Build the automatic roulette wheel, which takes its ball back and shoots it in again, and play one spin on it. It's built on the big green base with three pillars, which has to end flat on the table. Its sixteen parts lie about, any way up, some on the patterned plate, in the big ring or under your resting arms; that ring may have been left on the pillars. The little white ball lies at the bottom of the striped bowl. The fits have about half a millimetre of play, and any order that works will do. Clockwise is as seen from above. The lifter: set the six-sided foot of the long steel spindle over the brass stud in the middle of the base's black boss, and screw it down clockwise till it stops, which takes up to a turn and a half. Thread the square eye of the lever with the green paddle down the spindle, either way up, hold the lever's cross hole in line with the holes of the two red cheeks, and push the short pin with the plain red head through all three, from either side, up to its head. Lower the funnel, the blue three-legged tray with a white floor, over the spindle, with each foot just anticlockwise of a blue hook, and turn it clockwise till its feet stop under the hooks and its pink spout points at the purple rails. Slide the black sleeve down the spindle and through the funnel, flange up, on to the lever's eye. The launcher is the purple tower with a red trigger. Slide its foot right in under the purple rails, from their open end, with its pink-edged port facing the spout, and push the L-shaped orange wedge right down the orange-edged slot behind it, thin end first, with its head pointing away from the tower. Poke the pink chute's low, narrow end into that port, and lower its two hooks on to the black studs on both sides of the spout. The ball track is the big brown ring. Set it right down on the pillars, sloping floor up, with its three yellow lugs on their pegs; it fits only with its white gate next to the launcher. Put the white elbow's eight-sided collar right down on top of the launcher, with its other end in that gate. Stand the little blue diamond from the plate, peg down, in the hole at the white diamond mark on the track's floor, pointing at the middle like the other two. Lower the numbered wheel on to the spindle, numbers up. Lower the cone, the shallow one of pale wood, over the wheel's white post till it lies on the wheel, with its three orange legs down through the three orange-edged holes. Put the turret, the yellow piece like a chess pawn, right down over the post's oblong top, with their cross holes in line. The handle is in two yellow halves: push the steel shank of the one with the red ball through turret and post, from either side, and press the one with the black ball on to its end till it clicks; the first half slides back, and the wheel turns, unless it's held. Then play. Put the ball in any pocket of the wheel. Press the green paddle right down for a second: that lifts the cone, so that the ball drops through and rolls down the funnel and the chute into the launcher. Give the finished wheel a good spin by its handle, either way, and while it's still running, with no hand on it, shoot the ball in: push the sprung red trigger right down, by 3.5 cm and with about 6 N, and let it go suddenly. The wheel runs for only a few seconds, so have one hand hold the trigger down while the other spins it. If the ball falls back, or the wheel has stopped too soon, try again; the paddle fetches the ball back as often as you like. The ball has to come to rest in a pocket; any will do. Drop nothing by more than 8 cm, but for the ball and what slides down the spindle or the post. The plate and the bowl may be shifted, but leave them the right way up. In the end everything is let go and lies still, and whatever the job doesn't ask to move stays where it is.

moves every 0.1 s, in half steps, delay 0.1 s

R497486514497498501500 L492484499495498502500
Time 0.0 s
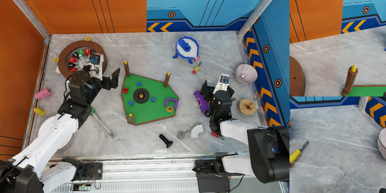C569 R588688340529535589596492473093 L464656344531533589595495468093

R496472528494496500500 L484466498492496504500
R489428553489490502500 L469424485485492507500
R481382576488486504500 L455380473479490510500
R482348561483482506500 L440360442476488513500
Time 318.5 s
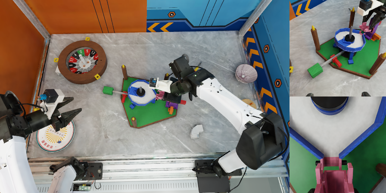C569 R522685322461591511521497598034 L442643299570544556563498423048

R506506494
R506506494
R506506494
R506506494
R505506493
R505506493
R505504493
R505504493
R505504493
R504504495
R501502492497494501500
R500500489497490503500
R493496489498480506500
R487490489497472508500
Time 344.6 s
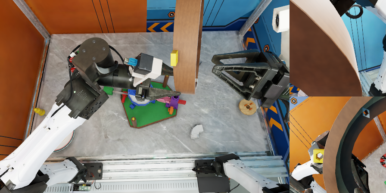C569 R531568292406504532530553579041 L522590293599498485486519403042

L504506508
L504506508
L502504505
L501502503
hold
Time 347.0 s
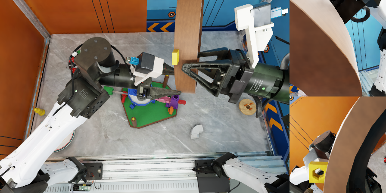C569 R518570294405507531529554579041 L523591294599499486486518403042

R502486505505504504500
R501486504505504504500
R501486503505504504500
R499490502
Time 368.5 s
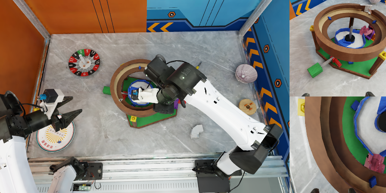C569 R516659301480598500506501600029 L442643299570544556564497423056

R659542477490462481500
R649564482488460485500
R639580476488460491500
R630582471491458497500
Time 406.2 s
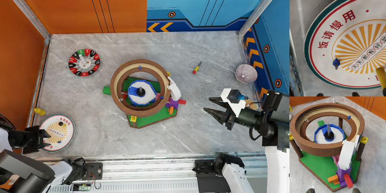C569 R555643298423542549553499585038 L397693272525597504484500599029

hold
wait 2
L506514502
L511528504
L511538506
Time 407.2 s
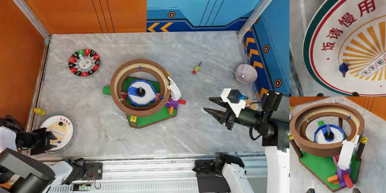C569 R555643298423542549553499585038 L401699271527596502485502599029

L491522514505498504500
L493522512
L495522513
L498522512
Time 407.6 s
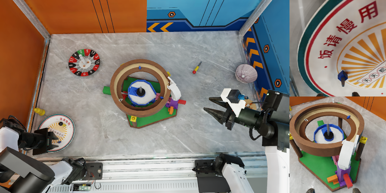C569 R555643298424542549554498584038 L401702271526597503484502599029

L495518513
L494514511
L493508512
L494506511
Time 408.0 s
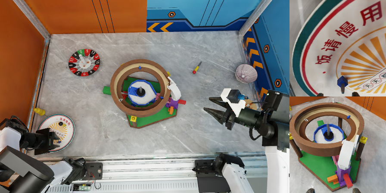C569 R555643298424542549554498584038 L402704271525597503484501599029

L495506509
L495506509
L497506509
L497502508
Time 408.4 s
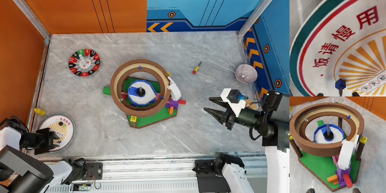C569 R555643298424542549554498584038 L401704272525597503484501599029

L499502504
hold
hold
L502500501500500500472
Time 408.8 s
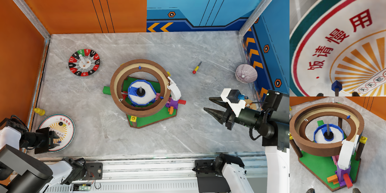C569 R555643298424542549554498584038 L401705272525597505484500599029

L503500499500500500472
L501500498500500500491
hold
hold
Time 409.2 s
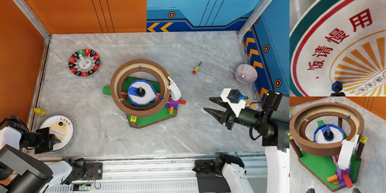C569 R555643298424542549554498584038 L401705272525597505484499599003

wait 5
R490494509493500508500 L502490501
R482490519486500516500 L502482501
R457476537469498533500 L503462503
R436464553453496547500 L504442508504502501499
R412452560436492558500 L510424531516510510499
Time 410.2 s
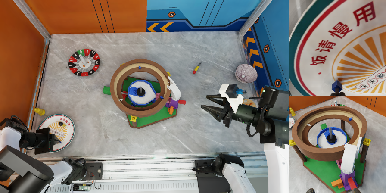C569 R551643301420541544552511584038 L402703272525597504484500599003

R400436559431492562500 L522416551528516517499
R389424547429488561500 L545412570541526521499
R383414534428484557500 L559408583553530524499
R378416519424478551500 L572404584561532520499
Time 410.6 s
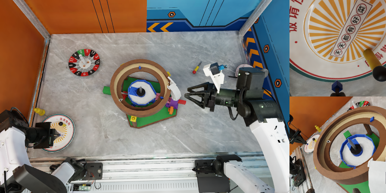C569 R535642309409533525540557572038 L406692280516597517498484599003

R376422508422474546500 L577402579565534515499
R376432491418470538500 L583406577567534509499
R378436479418468532500 L584408578566538505499
R385438471428468523500 L584412586570540500499
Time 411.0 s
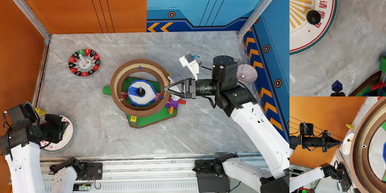C569 R515639310402520501519589541038 L421678290515589542522455587003

R393440467438470518500 L581414593572544496498
R408444473458478515500 L584408597577546494499
R420450479476486513500 L588400598579550493498
R444454490494492511500 L596386586584552492498
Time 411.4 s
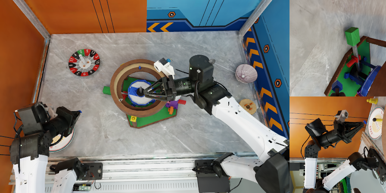C569 R498637304402512482511599509038 L435669299530574561539433563003

R458456499505498510500 L602374576584554490499
R476458508509502510500 L608366554586556487498
R483464511512504509500 L610360536586558485499
R488468510511504506500 L610358513587558483499
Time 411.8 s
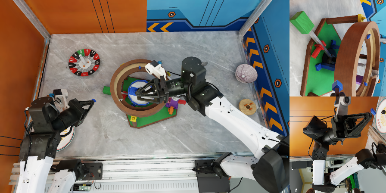C569 R493635302403510478509600504038 L452660307553552567547416528003

R490470511511502506500 L612354496587560483499
R490470509512502507500 L604354476585558482499
R490470509511502506500 L598356464584556480499
R492476505511502506500 L574374461573544482499
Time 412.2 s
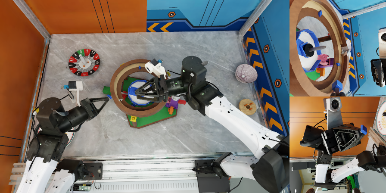C569 R493634303403509479508600505038 L469647305576528559542410489003

R494486504507500505500 L553392466561534484499
R497494503 L528412481547520487499
L514428490538510490499
L506442494531506492499
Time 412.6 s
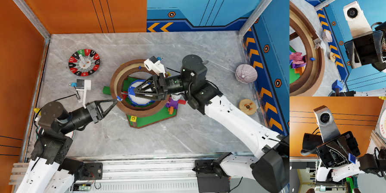C569 R492632303402508480506599508038 L477639300586513549533412466003

L503450497525504494499
L503454497524502494499
L503454499524502494499
L501456498523502496499
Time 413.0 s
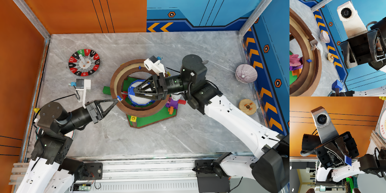C569 R492632303402507480506599509038 L478637300587510549532413463003

L501464498518502496499
L500472500514500497499
L500480500509500499499
L499486502
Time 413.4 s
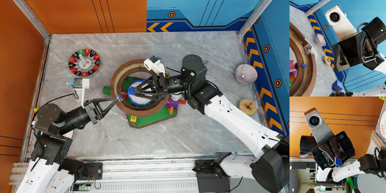C569 R492632303402507480506599509038 L478633300587505548529415456003

L499492502
L500492500
L500494500
hold
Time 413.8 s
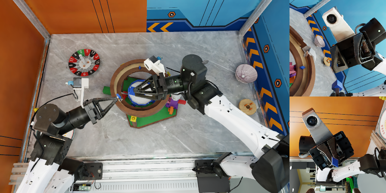C569 R492632303402507480506599509038 L478632300587504548529416455003

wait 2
L499504502
L499504502
L499504502
L499504502
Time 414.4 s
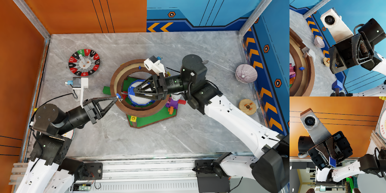C569 R492632303402507480506599509038 L478632300587504548529416454003

hold
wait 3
R494500498
R488500498
R479500494
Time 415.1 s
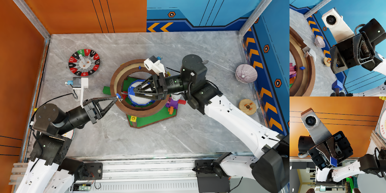C569 R492631303402507480506599509038 L478632300587505549530416455003

R468502495
R463506497500500500500
R460508500
R463506503
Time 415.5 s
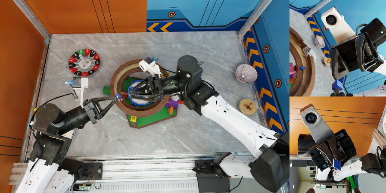C569 R487631301403507477505599509038 L478632300587505549530416455003

R467504503
R473502505
R475504504500504500500
R477506504
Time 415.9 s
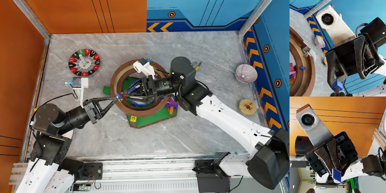C569 R483631300403507477505599509038 L478632300587505549530416455003

R475506504
R475506504
R482506504
R487506506
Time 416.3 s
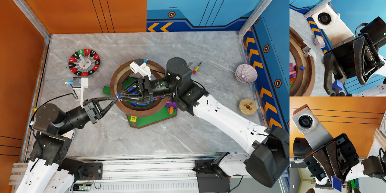C569 R480631300403507476505599509038 L478632300587505549530416455003

R491506507
R493506508
R494506506
R494504506
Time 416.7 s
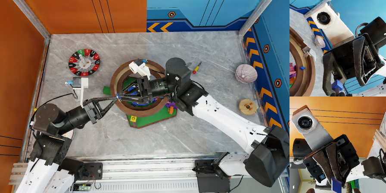C569 R480631300403507477505599509038 L478632300587505549530416455003

R494504504
R495502502
hold
hold
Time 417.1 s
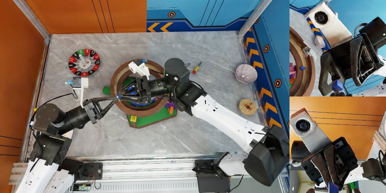C569 R479632300403507478506599508038 L478632300587505549530416455003

R500498500500500500462
R500500500500500500462
R501500498500500500486
R501502498501500498492
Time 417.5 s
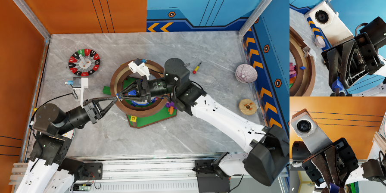C569 R479632301403507478506599509009 L478632300587505549530416455003

R501500498500500500492
R500502500500500500492
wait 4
L500500500501500498516
L500500500501500498516
L500500500501500498512
hold
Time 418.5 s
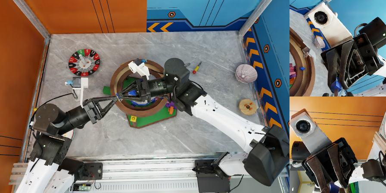C569 R479632301403507478505599509009 L478632300587504549530416455017

L500504500
L500506500
L500506500
L500508500
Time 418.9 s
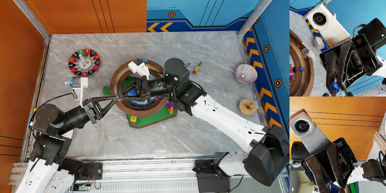C569 R479632301403507478505599509009 L478631300587504549529416454017

L500506500
hold
hold
hold
